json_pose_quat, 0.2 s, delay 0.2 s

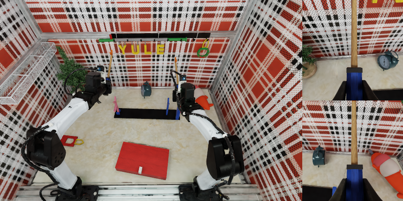R 491 -232 255, 93 4 -37, 5 -100 2, 24. L 522 194 284, 90 -7 -43, -8 -100 -2, 24. Camera -124 -61 882, 65 -1 -76, -1 -100 0
{"right": {"position": [0.491, -0.232, 0.255], "rotation": [0.005, -0.826, -0.027, -0.563], "gripper": 0.024}, "left": {"position": [0.522, 0.194, 0.284], "rotation": [0.015, 0.846, -0.040, 0.532], "gripper": 0.024}}

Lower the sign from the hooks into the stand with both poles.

{"right": {"position": [0.536, -0.229, 0.291], "rotation": [0.004, -0.803, -0.009, -0.596], "gripper": 0.000}, "left": {"position": [0.557, 0.198, 0.295], "rotation": [0.014, 0.844, -0.031, 0.536], "gripper": 0.000}}
